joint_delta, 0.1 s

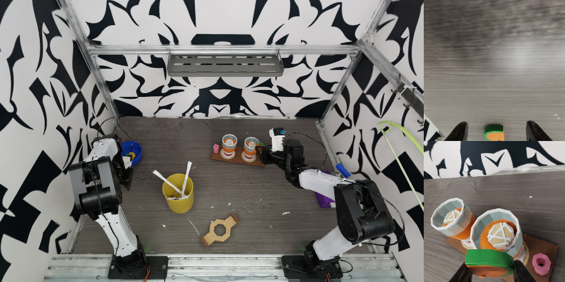R joints 12 91 44 20 -16 14, 426 -166 139, 79 45 -42, 33 -89 -33, 37. L joints 16 107 77 -67 -8 23, 283 419 60, -19 9 -98, -9 -99 -8, 52. Camera -151 59 883, 64 -1 -77, -1 -100 1

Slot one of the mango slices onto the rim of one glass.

R496496500536508495499 L570445424441480533501
